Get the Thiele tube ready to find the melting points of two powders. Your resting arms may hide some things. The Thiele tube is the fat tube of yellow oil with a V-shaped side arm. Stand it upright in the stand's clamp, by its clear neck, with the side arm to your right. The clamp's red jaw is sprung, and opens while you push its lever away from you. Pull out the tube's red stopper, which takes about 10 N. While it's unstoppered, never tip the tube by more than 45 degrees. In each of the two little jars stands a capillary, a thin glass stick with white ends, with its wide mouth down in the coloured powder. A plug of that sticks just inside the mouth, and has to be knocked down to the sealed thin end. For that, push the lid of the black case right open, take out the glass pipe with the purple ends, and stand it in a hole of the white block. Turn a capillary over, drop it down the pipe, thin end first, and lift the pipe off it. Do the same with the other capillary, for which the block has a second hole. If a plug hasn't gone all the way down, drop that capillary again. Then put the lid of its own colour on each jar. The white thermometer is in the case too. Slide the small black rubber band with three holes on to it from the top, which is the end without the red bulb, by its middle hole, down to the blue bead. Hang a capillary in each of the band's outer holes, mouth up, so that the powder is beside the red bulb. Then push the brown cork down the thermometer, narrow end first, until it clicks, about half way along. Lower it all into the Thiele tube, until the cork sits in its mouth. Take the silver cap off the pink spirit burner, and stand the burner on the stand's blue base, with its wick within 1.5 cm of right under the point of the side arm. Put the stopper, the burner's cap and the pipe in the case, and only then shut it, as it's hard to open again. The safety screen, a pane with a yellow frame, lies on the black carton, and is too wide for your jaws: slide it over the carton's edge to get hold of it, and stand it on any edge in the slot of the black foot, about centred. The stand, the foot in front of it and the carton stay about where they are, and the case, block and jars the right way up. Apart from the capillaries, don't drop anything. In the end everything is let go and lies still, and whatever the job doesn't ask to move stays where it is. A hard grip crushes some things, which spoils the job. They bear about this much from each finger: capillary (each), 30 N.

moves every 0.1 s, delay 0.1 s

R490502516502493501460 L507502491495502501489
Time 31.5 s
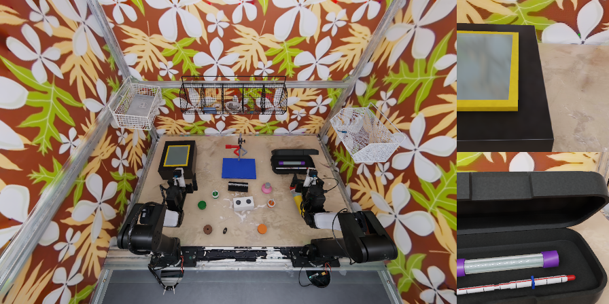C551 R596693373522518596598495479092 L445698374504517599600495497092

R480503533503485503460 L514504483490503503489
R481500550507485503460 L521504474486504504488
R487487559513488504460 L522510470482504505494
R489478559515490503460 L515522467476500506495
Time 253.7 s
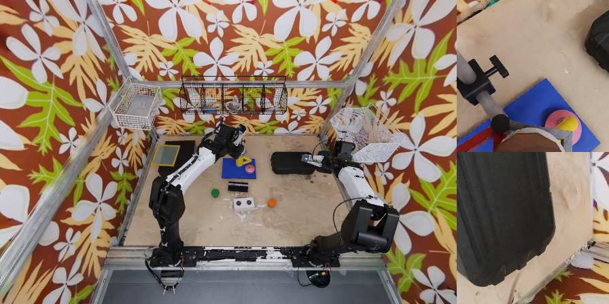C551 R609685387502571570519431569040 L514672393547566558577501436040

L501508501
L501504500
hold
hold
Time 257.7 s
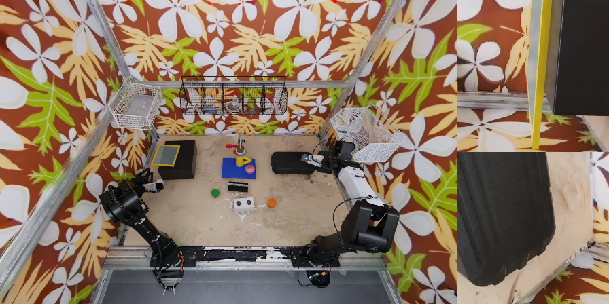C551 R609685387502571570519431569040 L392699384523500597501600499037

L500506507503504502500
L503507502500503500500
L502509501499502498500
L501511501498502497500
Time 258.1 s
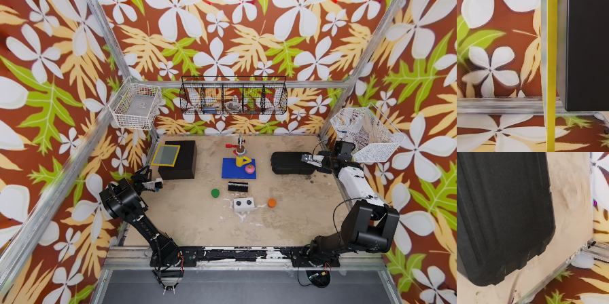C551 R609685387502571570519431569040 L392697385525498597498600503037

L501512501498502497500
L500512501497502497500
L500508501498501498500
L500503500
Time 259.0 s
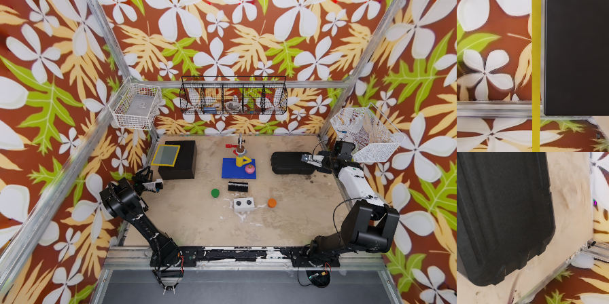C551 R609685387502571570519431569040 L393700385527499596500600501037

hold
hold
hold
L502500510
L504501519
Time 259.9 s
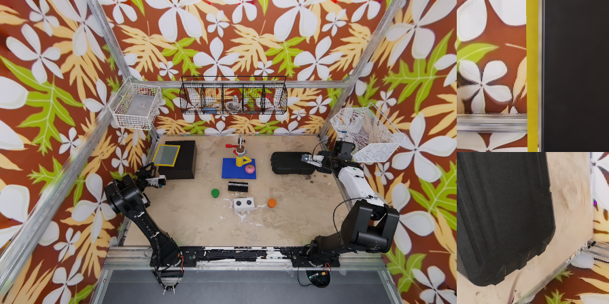C551 R609685387502571570519431569040 L396700394530499595500600501037

L498502513499497499500
L497502507499497499500
L496503502499497499500
L497502501
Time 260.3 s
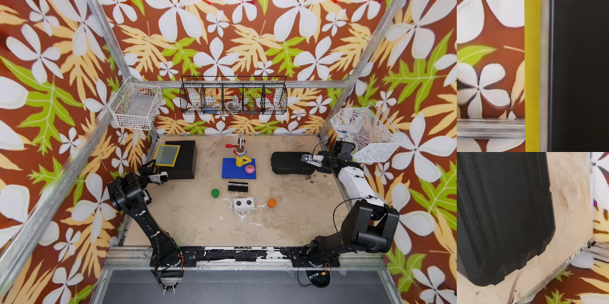C551 R609685387502571570519431569040 L397701397530499596501600501037

L497501501
L497501501
L498500500
hold
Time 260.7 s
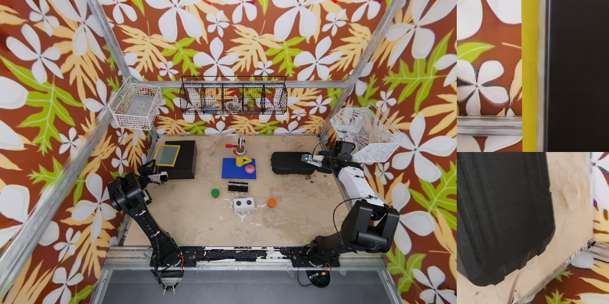C551 R609685387502571570519431569040 L396701397528499596501600500037

hold
hold
L500500500500500500463
L501500500500500500463
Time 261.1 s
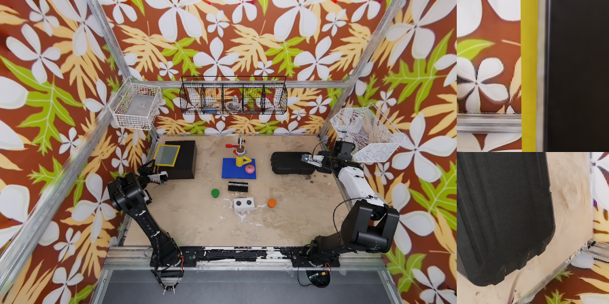C551 R609685387502571570519431569040 L396701397527499596501600500016

L501500500500500500485
hold
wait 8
L501494493
L502487487
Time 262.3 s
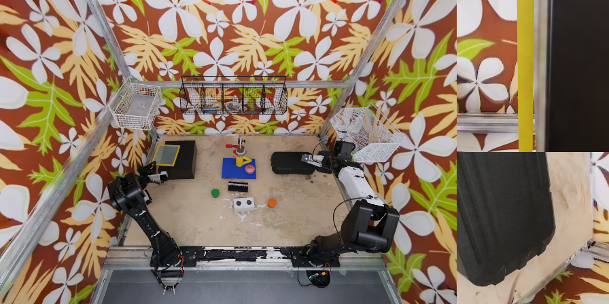C551 R609685387502571570519431569040 L396701397527499596501600500005

L510484473
L516481461
L528475455
L538468455503503503496
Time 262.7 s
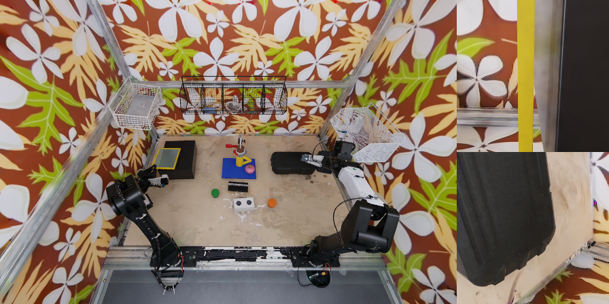C551 R609685387502571570519431569040 L400700386524502597504600496005

L542463460501504504496
L540459465500504505496
L535460470498504506496
L533468472495503505496
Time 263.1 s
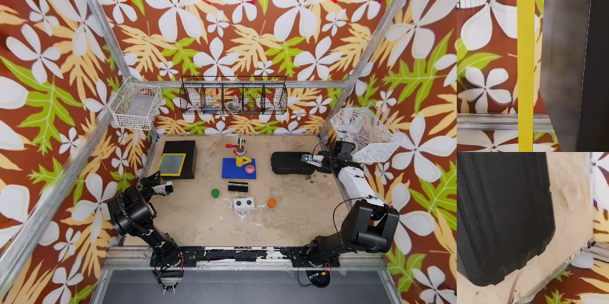C551 R609685387502571570519431569040 L412689373525505597502600495005

L527482474491502503496
L523491476488502501496
L520497477485502499496
L520498477485502499496
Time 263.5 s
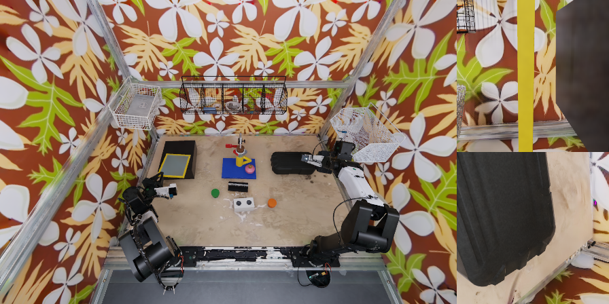C551 R609685387502571570519431569040 L419683365525513596499599486005

L516494479484499502496
L512488480485496505496
L513484480482493504496
L516484478479491502496
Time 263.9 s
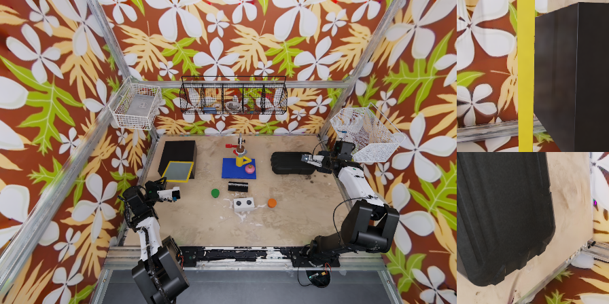C551 R609685387502571570519431569040 L424682358521530593498595470005

L520482476475487498496
L521480474473483496496
L542473476470488493496
L560466478469493492496
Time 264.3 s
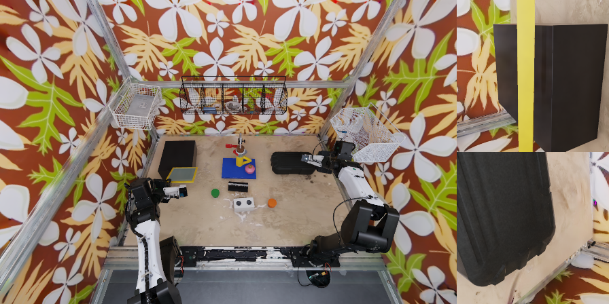C551 R609685387502571570519431569040 L435677352515554582501583445005

L578464484466500492496
L584468489463503494496
L576480501462502500496
L568487509464501505496
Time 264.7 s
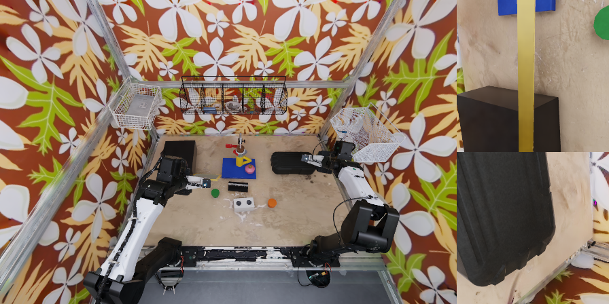C551 R609685387502571570519431569040 L467668351527581552491555417005

L559499518468498505496
L556506524471497502496
L549515525474496500496
L546518525476497498496
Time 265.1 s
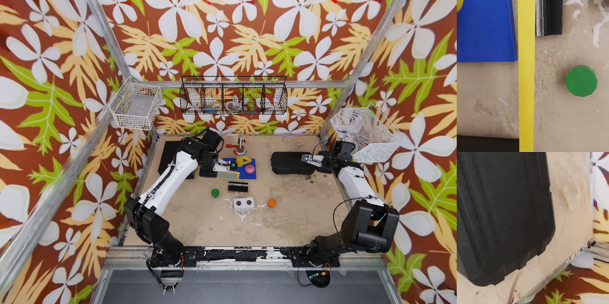C551 R609685387502571570519431569040 L487673362518596522488525404005

L539514517481498497496
L533509510484499495496
L523506499489500495496
L515504493492500494496
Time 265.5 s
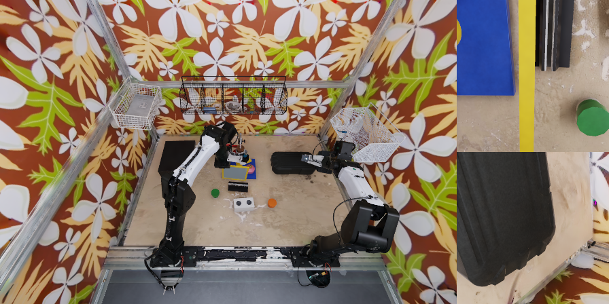C551 R609685387502571570519431569040 L497681371515598508491509401005

L509505490495500495496
L508508491496500494496
L508504493498501494496
L509495495500501493496
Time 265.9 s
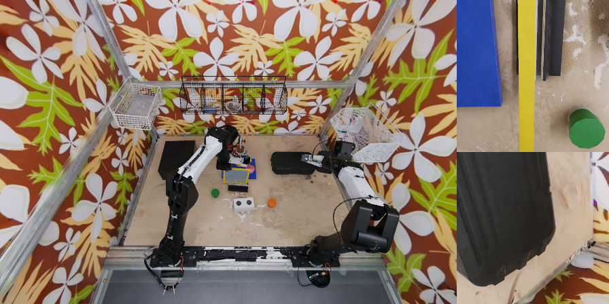C551 R609685387502571570519431569040 L497686370515599503491505400005

L508493495500501495496
L507492495500501495496
L506492495500501496496
L506492495500501496496
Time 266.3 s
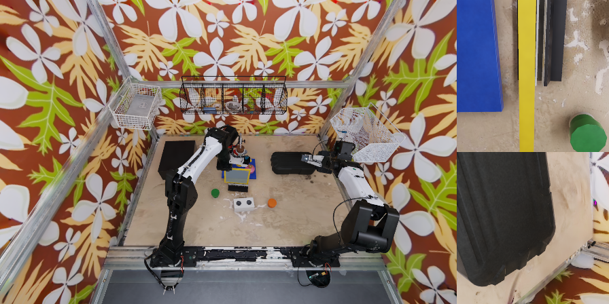C551 R609685387502571570519431569040 L497686370516599503491505400005

L505492495500501496496
L504492495500501496496
L503491496500501497496
L502491498
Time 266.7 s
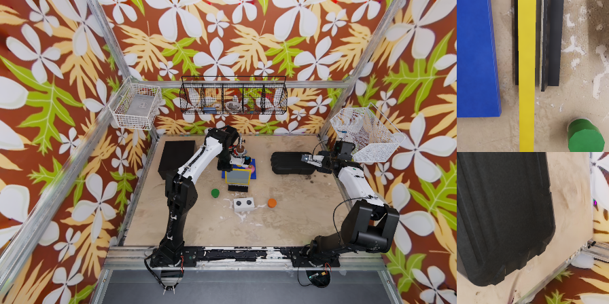C551 R609685387502571570519431569040 L498687369518598502491504401005

L501492499
L500492500
L499493501
L500494502
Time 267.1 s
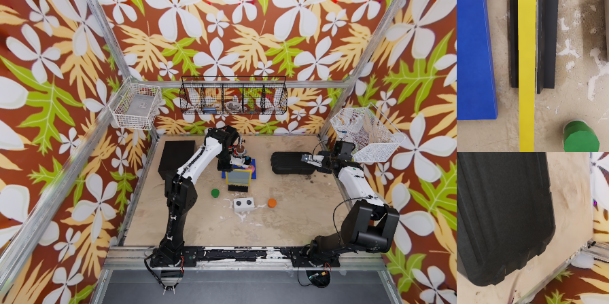C551 R609685387502571570519431569040 L499685368519598502491504401005

L500497502
hold
hold
L499502501
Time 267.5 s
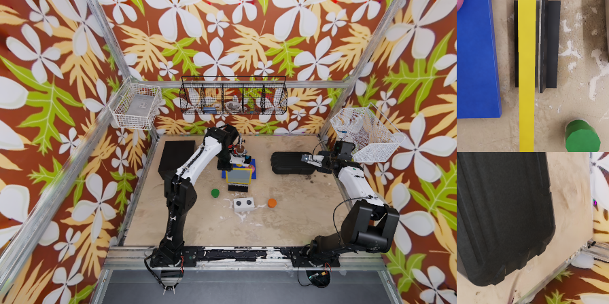C551 R609685387502571570519431569040 L499684368520598503490505401005

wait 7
L500504500
L501506501499500501496
L501509501
L501511501497500502496
L500514502497500502496
L500516502496500502496
L500519502496500503496
L501522502496500503496
L501524502496500502496
L501526502496500502496
L500524502496500502496
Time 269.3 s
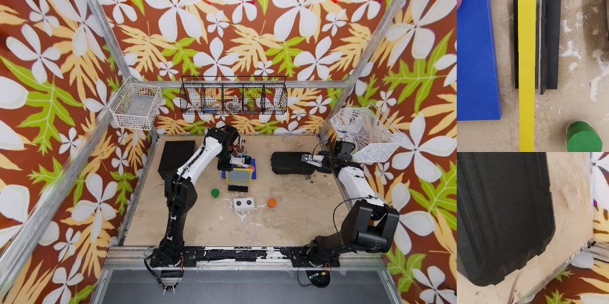C551 R609685387502571570519431569040 L499687368519598502490504401005

L501519502497500502496
L502516502
L502516502
L501516502
L501516503
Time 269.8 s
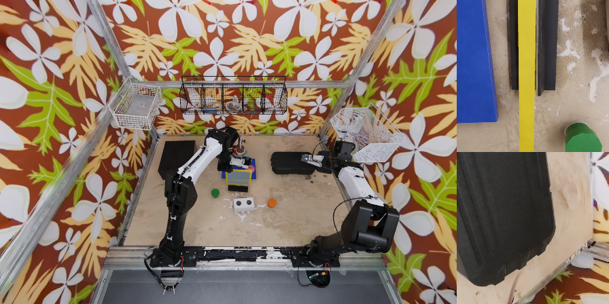C551 R609685387502571570519431569040 L499687368519598501490503401005

L501515503
L501511502
L500505501
hold
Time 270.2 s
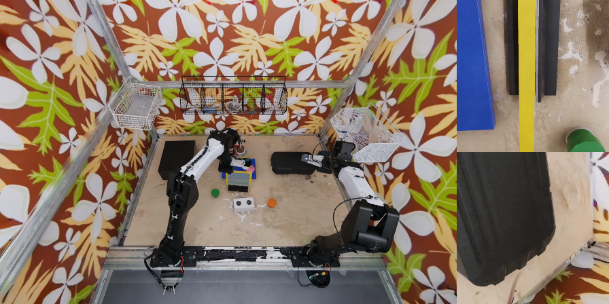C551 R609685387502571570519431569040 L499692369518598499490501401005

L499498499
L499498499
L499498499
L499498499
L499498499
L499498499
L499498500
L499498500
L499498500
L499498499500500500528
L499498499500500500528
L499498499500500500521
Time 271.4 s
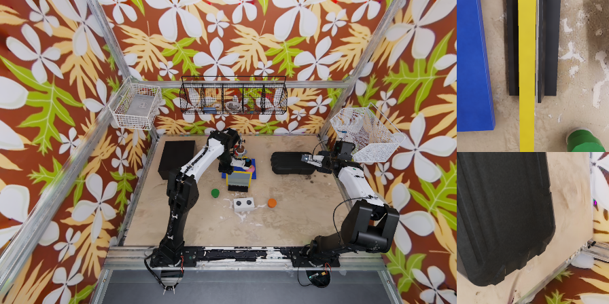C551 R609685387502571570519431569040 L500692369518598499490501401031

hold
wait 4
L496489501
L492480501
L484473502501502500500
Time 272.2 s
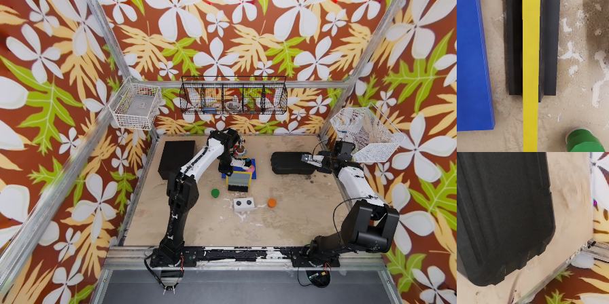C551 R609685387502571570519431569040 L499689369518598500489502401032

L476474502501505500500
L460480495498502501500
L449481490497498501500
L447483482498498501500
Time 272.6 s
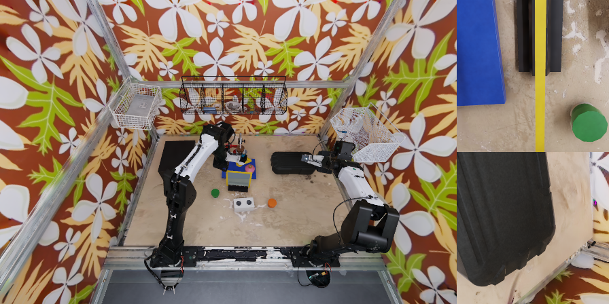C551 R609685387502571570519431569040 L487681370518598502490504401032

L449487477
L461494478497502500500
L471498483497503500500
L484503491497502500500
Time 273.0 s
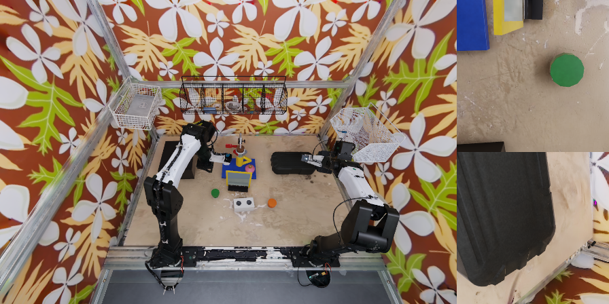C551 R609685387502571570519431569040 L475676365518598503492505400032

L493506494497502500500
L499506496497502500500
L500505497
L500504498
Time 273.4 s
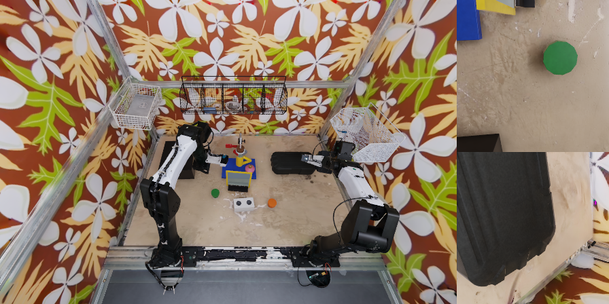C551 R609685387502571570519431569040 L473677364517598502490504401032

L500504498
L500504498
L499503498
L499503499
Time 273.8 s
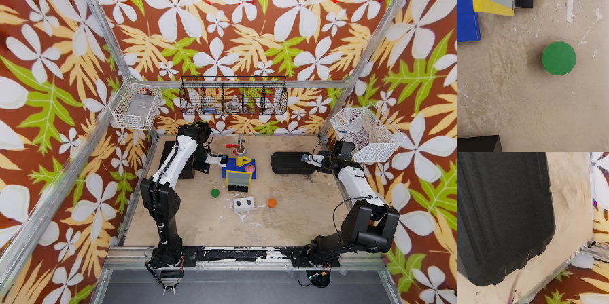C551 R609685387502571570519431569040 L473677364518598501489503401032

L499502499
L499502500
L500502500
hold
L500502501
L500502501
L500502501
L500502501
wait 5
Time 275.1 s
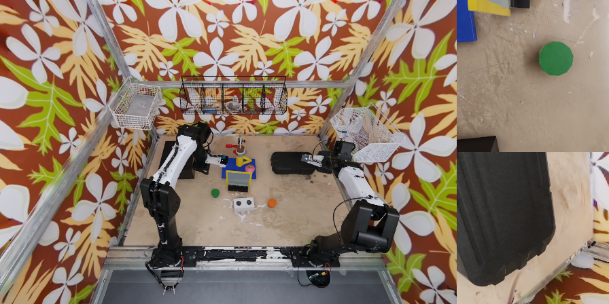C551 R609685387502571570519431569040 L473677363518598500489502401032

hold
hold
hold
hold
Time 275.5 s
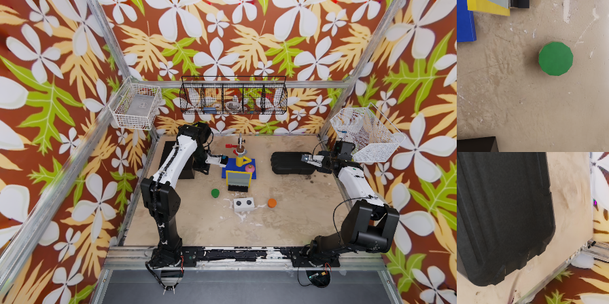C551 R609685387502571570519431569040 L473677363518598500489502401032

hold
hold
hold
hold
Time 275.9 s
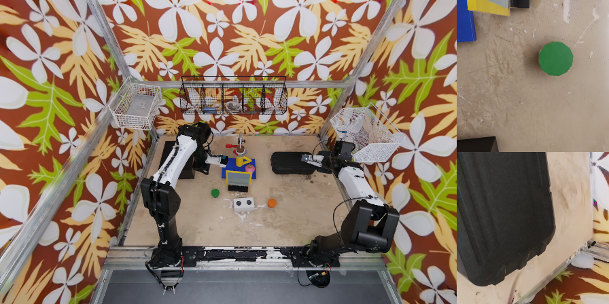C551 R609685387502571570519431569040 L473677363518598500489502401032

done
